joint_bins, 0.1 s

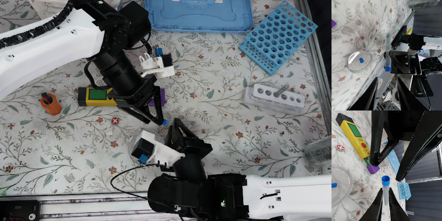R joints 85 74 21 2 68 -12, 176 -93 114, 94 14 -31, 34 -44 83, 12. L joints -42 115 92 -71 52 -3, 182 -39 145, -56 -55 -61, -33 -53 78, 38. Camera -1 3 694, 34 -12 -93, -4 -99 11

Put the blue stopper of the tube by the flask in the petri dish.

128 128 128 128 128 128 0 127 128 127 131 128 127 105
